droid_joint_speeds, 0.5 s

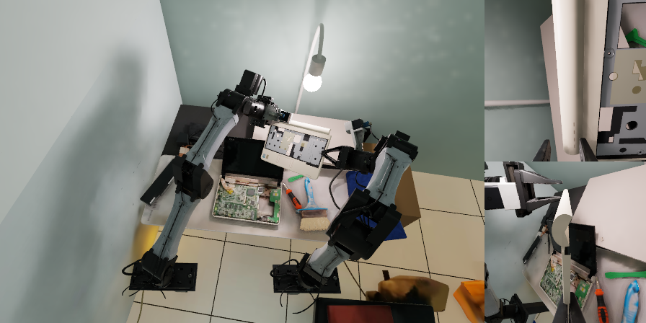R joints -36 95 83 -78 -63 -40, 329 -279 235, 52 72 -46, 31 -66 -69, 3. L joints -29 148 160 -61 29 82, 498 -141 207, 27 -71 -65, -74 28 -61, 28. Camera -121 -34 931, 51 2 -86, 2 -100 -1

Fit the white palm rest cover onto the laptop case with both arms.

[0.01, -0.01, 0.00, 0.01, 0.00, 0.02, 1.00, -0.01, -0.02, -0.05, 0.03, -0.01, -0.01, 0.70]
